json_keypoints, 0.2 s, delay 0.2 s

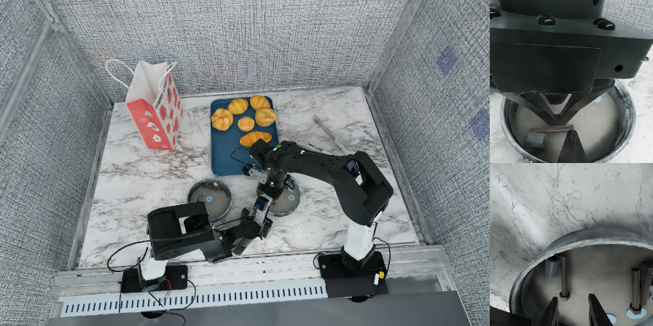R 243 -81 42, -5 8 -100, 81 -58 -9, 26. L 196 -66 51, 73 -62 -29, -64 -77 3, 0. Camera -142 14 935, 50 -1 -87, -6 -100 -2
{"right": {"points": [249.0, -90.0, 161.4, 223.9, -67.2, 44.0, 261.3, -94.1, 39.9]}, "left": {"points": [108.3, 8.6, 85.5, 189.3, -73.6, 51.1, 202.2, -58.2, 50.5]}}

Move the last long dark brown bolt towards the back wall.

{"right": {"points": [248.8, -89.0, 153.3, 221.5, -64.0, 36.9, 259.0, -90.0, 31.5]}, "left": {"points": [107.0, 12.2, 75.9, 187.2, -67.7, 35.1, 200.1, -52.4, 35.2]}}
